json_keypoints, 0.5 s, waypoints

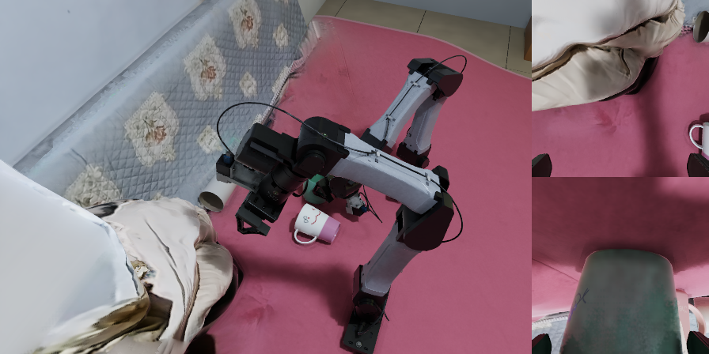R 215 -79 85, 61 -24 -75, 38 92 2, 91. L 275 300 357, 46 1 -89, 2 -100 0, 92. Camera 31 801 1047, 27 -63 -73, -92 -40 0
{"right": {"points": [142.0, -50.5, 175.3, 194.2, -130.4, 83.7, 236.6, -27.8, 85.8]}, "left": {"points": [219.1, 298.8, 463.7, 276.0, 244.4, 357.2, 273.4, 356.6, 357.6]}}

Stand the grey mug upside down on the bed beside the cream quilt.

{"right": {"points": [155.0, -47.5, 274.2, 208.9, -98.8, 164.6, 246.1, 3.2, 192.6]}, "left": {"points": [219.1, 298.8, 463.8, 276.0, 244.4, 357.3, 273.4, 356.6, 357.6]}}
